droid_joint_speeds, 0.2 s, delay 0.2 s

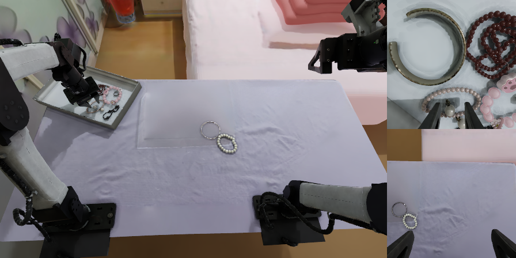R joints -12 77 99 -83 -5 -11, 281 -356 309, 50 -2 -87, 0 -100 2, 94. L joints 4 118 85 -54 0 -30, 396 341 24, 6 0 -100, 57 -82 3, 29. Camera -32 -6 617, 45 -5 -89, -5 -100 3

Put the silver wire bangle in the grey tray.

[0.00, 0.00, 0.00, 0.00, 0.00, 0.00, 0.00, -0.01, -0.13, 0.23, -0.49, 0.03, -0.03, 0.68]
